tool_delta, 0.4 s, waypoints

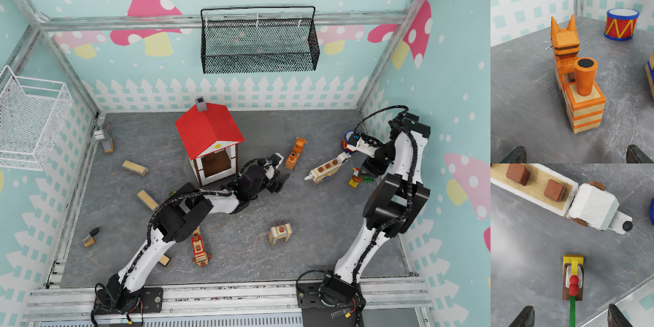R 423 861 499, -21 97 14, 57 0 82, 58. L 143 951 542, 68 30 67, 70 0 -72, 76. Camera 986, 1 86 51, 100 -2 0

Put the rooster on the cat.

R493501559500497508499 L500500500500500500501
